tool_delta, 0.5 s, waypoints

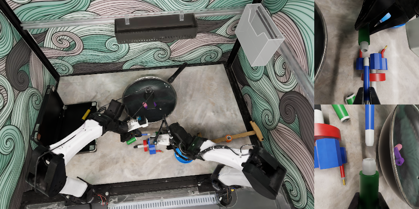R 8 872 357, -52 66 54, 4 -62 79, 20. L -108 838 340, 64 76 2, 15 -10 -98, 7. Camera 968, -2 86 52, 100 3 0

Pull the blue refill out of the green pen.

R500500500500500500480 L450567504474519534493
